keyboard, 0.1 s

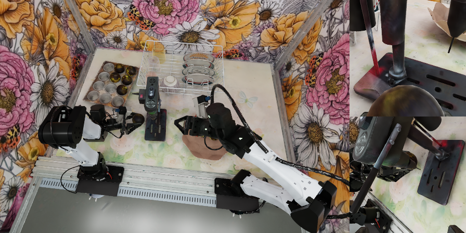R 46 664 316, -73 54 43, 67 68 29, 69. L -164 830 409, 91 24 33, 36 -8 -93, 57. Camera 895, 2 89 46, 100 -2 0

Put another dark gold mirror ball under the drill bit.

R> d12 f6 s1 q1 l3 L> a10 r3 w10 q2 j1 x3
